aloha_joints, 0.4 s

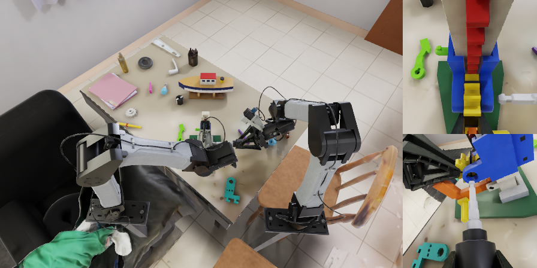R joints 8 109 61 -57 -63 -74, 253 -121 89, -24 87 -44, 88 0 -48, 36. L joints -71 98 62 -35 -44 -66, 223 13 102, 73 1 -68, 2 -100 1, 14. Camera -189 0 857, 53 3 -85, 5 -100 -1
[-1.245, 1.714, 1.082, -0.617, -0.769, -1.144, 0.15, 0.146, 1.896, 1.072, -0.995, -1.105, -1.290, 0.39]

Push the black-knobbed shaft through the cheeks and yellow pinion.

[-1.244, 1.714, 1.082, -0.617, -0.769, -1.144, 0.00, 0.182, 1.883, 1.062, -0.928, -1.111, -1.212, 0.00]
